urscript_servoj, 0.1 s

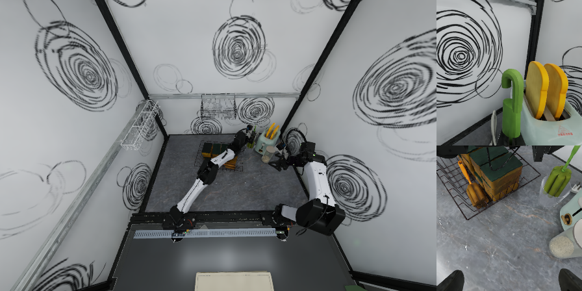R joints -21 71 68 -62 -45 -56, 287 -288 246, 53 54 -65, 71 -70 -1, 85. L joints -43 153 136 19 2 -3, 540 -216 237, 70 -71 4, -71 -70 3, 4. Camera -129 65 889, 64 -1 -77, -2 -100 0
servoj([-0.3730, 1.2338, 1.1825, -1.0866, -0.7773, -0.9743]) # right
rq_move(21) # right
servoj([-0.7591, 2.6785, 2.3788, 0.3357, 0.0375, -0.0489]) # left
rq_move(244) # left

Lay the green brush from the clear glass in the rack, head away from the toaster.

servoj([-0.7437, 2.5496, 2.4639, 0.0194, 0.1173, 0.0769]) # left
rq_move(253) # left
